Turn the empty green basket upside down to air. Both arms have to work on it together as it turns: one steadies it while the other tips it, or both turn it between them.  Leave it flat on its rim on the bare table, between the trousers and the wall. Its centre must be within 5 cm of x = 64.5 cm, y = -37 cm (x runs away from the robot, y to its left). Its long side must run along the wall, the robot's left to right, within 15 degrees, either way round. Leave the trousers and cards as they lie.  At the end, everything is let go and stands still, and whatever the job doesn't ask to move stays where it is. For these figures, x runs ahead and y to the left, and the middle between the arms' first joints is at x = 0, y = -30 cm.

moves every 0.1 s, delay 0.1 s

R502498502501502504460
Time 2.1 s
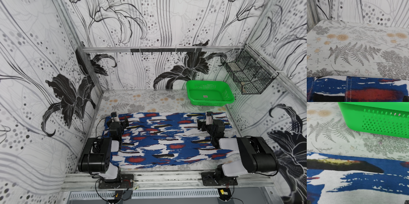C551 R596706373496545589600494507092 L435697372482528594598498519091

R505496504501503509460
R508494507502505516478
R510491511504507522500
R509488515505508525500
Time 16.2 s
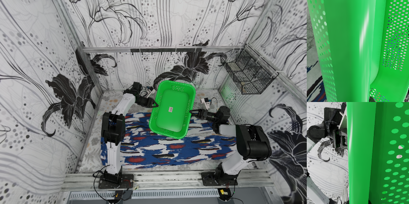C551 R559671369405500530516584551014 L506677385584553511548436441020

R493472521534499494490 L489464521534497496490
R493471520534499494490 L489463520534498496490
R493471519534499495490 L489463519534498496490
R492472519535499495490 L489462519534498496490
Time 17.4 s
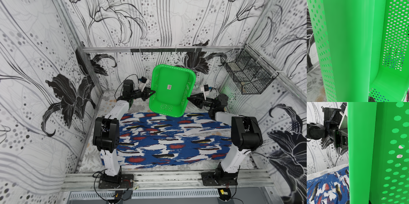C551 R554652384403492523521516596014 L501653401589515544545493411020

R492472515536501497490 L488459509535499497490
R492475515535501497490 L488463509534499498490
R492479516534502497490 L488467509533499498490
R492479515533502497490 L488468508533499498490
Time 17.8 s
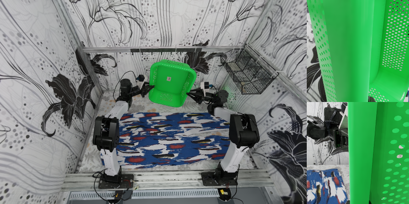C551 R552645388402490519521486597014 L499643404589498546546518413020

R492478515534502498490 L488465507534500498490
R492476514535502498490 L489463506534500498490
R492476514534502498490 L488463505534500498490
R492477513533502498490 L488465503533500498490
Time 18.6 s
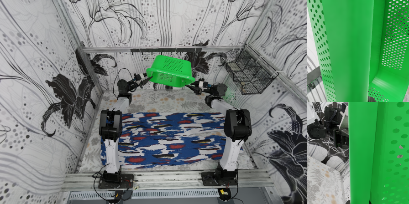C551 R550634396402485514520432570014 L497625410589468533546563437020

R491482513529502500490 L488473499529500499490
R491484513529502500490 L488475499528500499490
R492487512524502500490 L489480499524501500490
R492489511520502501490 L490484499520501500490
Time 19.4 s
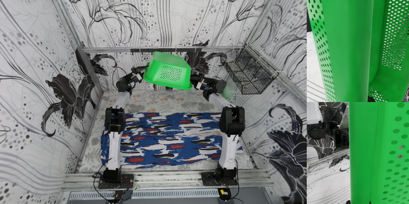C551 R548626398402482508519408533014 L495614409588455514547583470020

R496502508496501501490 L494502503497500501490
R496502508496501501490 L494502504496500501490
R497502507496501501490 L494502504497500501490
R499501507496501501490 L496502503497500500490
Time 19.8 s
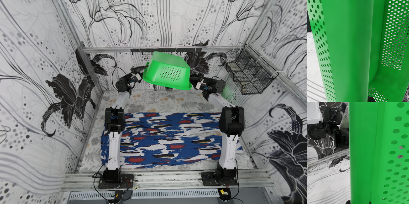C551 R547626399402482508519408534014 L494614409588456515547583469020

R501501506497501501490 L498501502
R502501505
R502501504
R502501503
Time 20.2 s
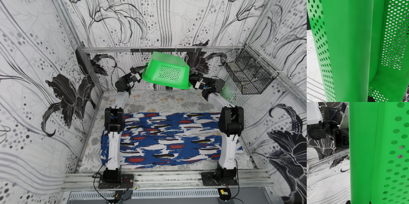C551 R546626399402483508519408536014 L493614410588456516547582468020

R501501503
R501501502
R501501502
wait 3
L501499498
L501499498
L501499499
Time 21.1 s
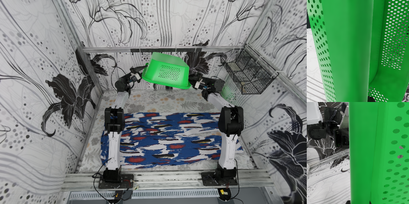C551 R546627400402482508519409537014 L493615410588456516547582467020

R501498500 L501497498
R501498500 L501497498
R501498500 L501497498
R500498500 L501497498
R501498500 L501497498501500500530
R501498500 L501497498501500500530
R500498500 L501497498501500500524
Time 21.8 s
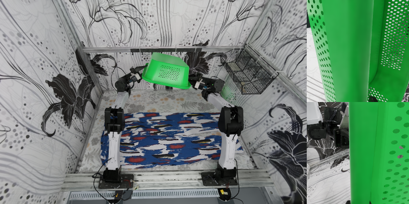C551 R546627400402482508519409537014 L493615410589457516546582466048

R500497500 L500497499
R500497499 L500497500
R500497499 L500497500
R500497499 L500497500
R500497500 L489501498499495499500
R500497499 L479505496496491498500
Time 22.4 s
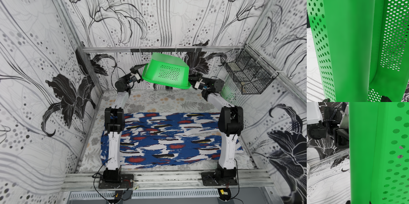C551 R546627400402482508519409537014 L493616410589457516546582466049

R500497500 L467505492493487498500
R500497499 L454494486496484497500
R500497499 L455488486498484497500
R500500494500504499490 L455486485498484496500
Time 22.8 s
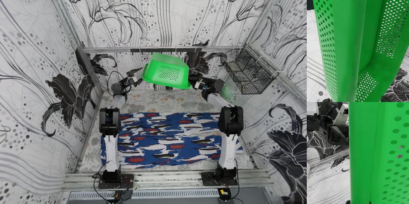C551 R546628400402483508519409537014 L482620408586460532550577461049

R499503488500507498490 L457488486497485496500
R499502484500508497490 L461491488496487497500
R497498478504512495490 L458489488496487497500
R495499475507515493490 L456488487495487497500
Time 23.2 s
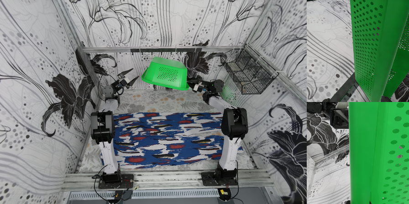C551 R547632398403485517521411540014 L470618404581460544556574464049

R495505476506515492490 L460490487495488497500
R490516477505517490490 L462488487495489497500
R488528478504519489490 L465489487496490497500
R486539480502521487490 L476493492497492498500
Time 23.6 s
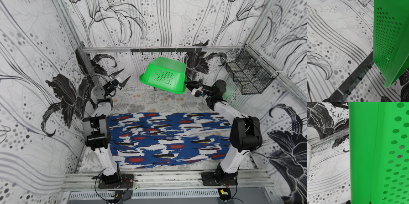C551 R546636392407492537522409535014 L459616400575462555561571465049

R486540482504521486490 L485496495498495498500
R490522488506514490490 L493498499499497498500
R492519491508513491490 L495499499
R491517492509514492490 L495499499
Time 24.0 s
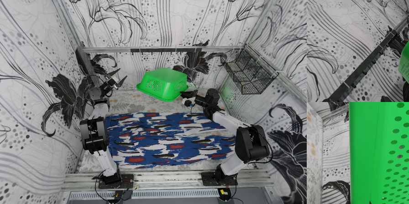C551 R543653390418507557517408536014 L456615399573463557562570466049

R490509490510510494490 L495499498
R486509490510509494490 L496498498
R486506495512510494490 L497496497
R487501496512509496490 L498495497
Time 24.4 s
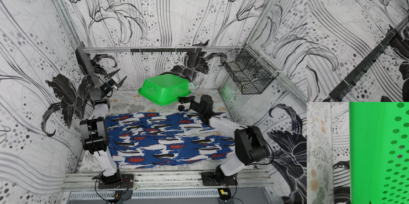C551 R542667390431519570511407536014 L455615399572462559564569466049

R486503500513510496490 L499497498
R485504505513511497490
R485503506513509498490
R484510510511510498490
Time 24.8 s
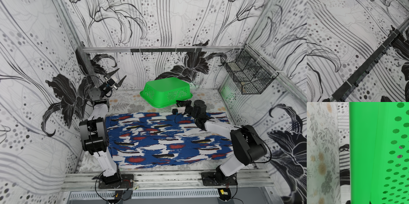C551 R540676391446525580506406534014 L455614399571462559564569467049

R484512513511511497490
R484505513512510499490
R483503517513511499490
R483498522514512500490
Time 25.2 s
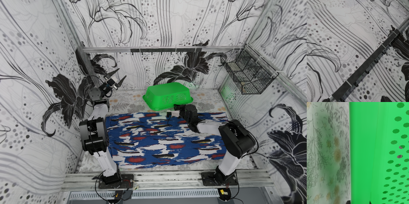C551 R539692393463534586499407536014 L455614399571462559564569467049

R482489523515510502490
R481488527515511502490
R482494529513513501490
R483493527512511502490
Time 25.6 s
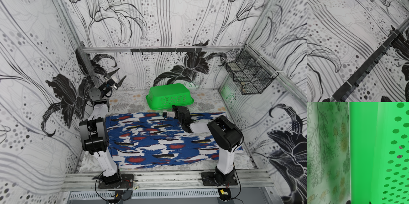C551 R538699400481532593495405532014 L455614398571462558564569467049

R484495526511510502490
R486499526509510501490
R487504522507507502490
R487509514505502503490
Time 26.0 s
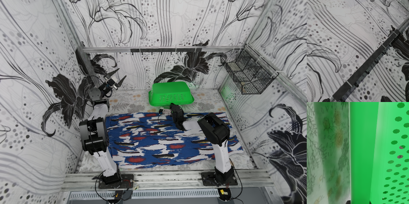C551 R537702409497528596495404527014 L455614398571462558564570467049

R488509505504498503490
R487510503503495503490
R486509502503494503490
R485509502502494503490
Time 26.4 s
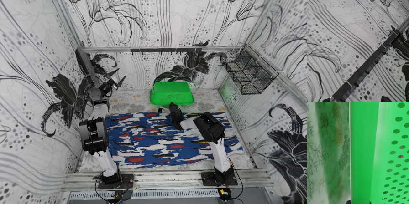C551 R538704410500525597497403525014 L455614398571462558564570467049

R485508501502493503490
R485508501501493502490
R485507500501493502520
R485507500500493502520
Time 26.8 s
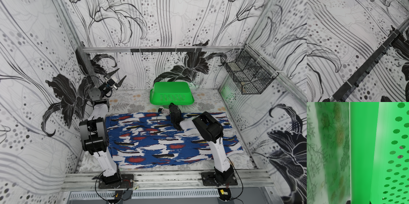C551 R538705411500525597497403525016 L455614398571462558564570467049

R485507500498493502537
R484506500496492503521
R484504499495492503529
R483502499495492504519
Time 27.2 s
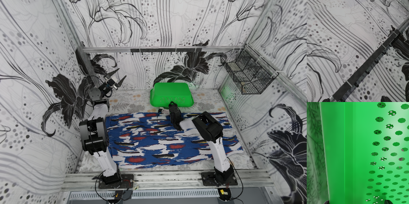C551 R538708410501528596495404528062 L455614398571462558564570467049

R482498495496492505510
R482493493498492507500
R482486485500492507500
R482479477501492508500
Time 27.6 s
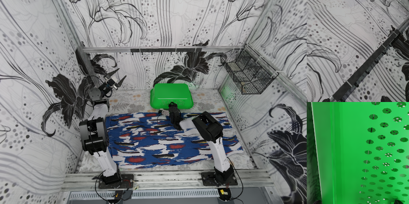C551 R539711409503533594493406533072 L455614398571462558564570467049

R483472469502492508500
R482470469502492508500
R484475472501493507500
R486483478500493506500
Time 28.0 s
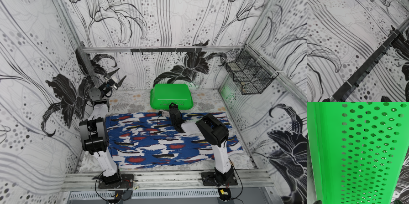C551 R537702401501531595494405531072 L455614398571462558564570467049

R488489481499494506500
R488492483498494505500
R488492484498493505500
R487492485499493505500
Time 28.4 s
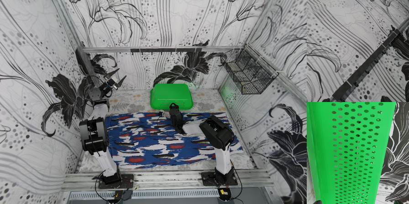C551 R538699397501530595495405530072 L455614399571462559564569467049

R487492486499493505500
R486493487498493505500
R486494487498492505500
R486494487498492506500
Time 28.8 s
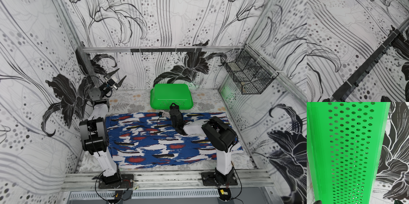C551 R538696395502530595494405530072 L455614399571462559564569467049

R486497489499492506500
R486499491499492505500
R486501492499492505500
R486500493499493505500
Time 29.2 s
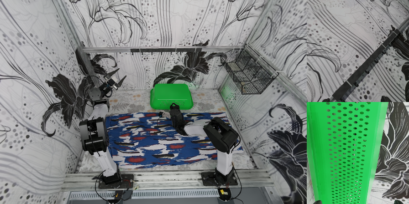C551 R538695394502530595495405531072 L455614399571462559564569467049

R485499493499492505500
R485499493499492506500
R486499494499493505500
R488498497499494505500
R490498499500495504500
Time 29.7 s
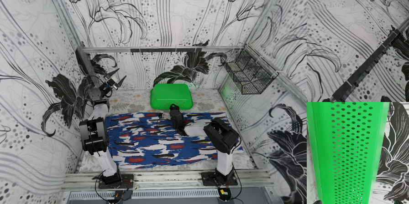C551 R536696393498531595496405531072 L455614399571462559564569467049

R494498500500497503500
R497499500
R499498500
hold
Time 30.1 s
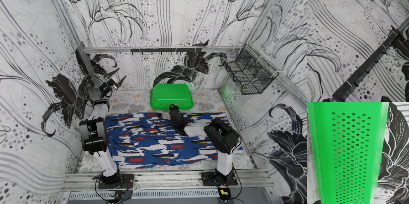C551 R534696392494532595497405532072 L455614399571462559564569467049

hold
hold
hold
hold
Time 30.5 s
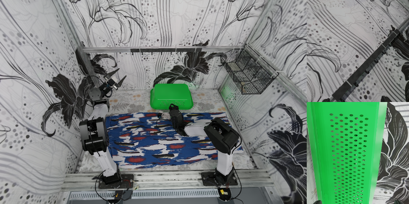C551 R534695393494531595498405531072 L455614399571462558564569467049

hold
hold
hold
hold
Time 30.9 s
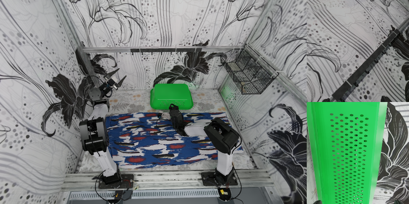C551 R534695392494531595498405531072 L455614399571462558564569467049

hold
hold
hold
hold
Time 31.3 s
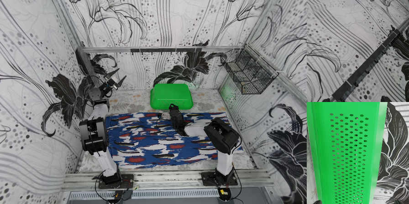C551 R534695392494531595498405531072 L455614399571462558564569467049

hold
hold
hold
hold
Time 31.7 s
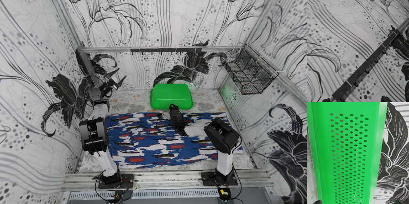C551 R534695392494531595498405531072 L455614399571462558564569467049

done
